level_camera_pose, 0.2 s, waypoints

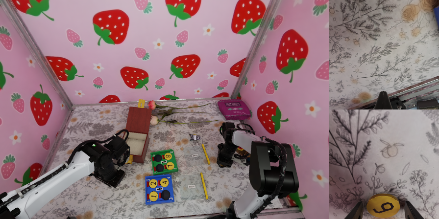R 295 797 370, 0 100 0, -34 0 -94, 54. L -215 697 233, -1 100 -2, 90 0 -44, 0. Camera 810, 0 73 68, 100 0 0
R574699342500600500466500406054 L446674308499600498590500456000

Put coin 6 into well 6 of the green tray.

R574699342500600500466500406013
